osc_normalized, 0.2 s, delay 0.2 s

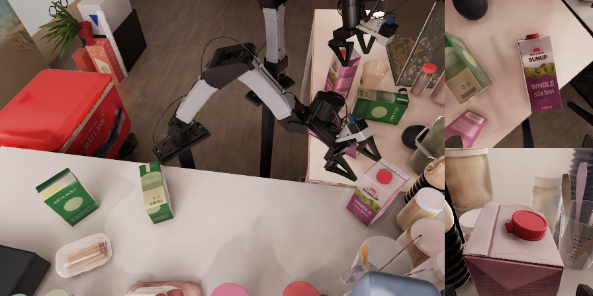R 520 50 157, 99 -7 -15, -8 -100 -1, 92. L 297 256 287, 38 -2 -93, -2 -100 2, 92. Camera 667 -466 781, -54 34 -77, 61 79 -8

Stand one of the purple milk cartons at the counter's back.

[0.061, -0.006, -0.011, 0.000, 0.000, 0.000, -1.00, 0.063, -0.043, -0.160, -0.012, 0.135, 0.030, -1.00]
